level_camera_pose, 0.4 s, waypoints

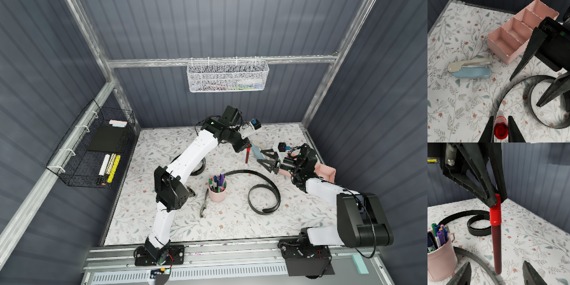R 208 660 470, -88 9 46, 46 -1 89, 52. L 145 606 496, 69 69 21, 29 0 -96, 14. Camera 871, -1 76 64, 100 2 0
R552665368412509546546499589052 L536652374569569521529500404014

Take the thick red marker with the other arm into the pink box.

R552665367411508545545498589052 L539651373571568519527499404007
